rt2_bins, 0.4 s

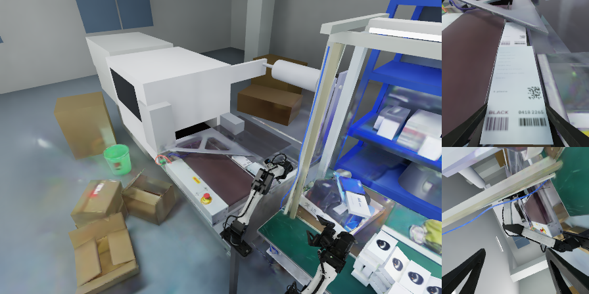R 210 -75 293, 45 88 -16, -43 6 -90, 94. L 489 440 100, 5 83 -55, 100 -7 -2, 81. Camera -572 -286 1244, 53 61 -59, 75 -66 0

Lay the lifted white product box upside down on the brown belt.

0 128 128 128 128 128 128 0 127 129 120 127 129 129 96
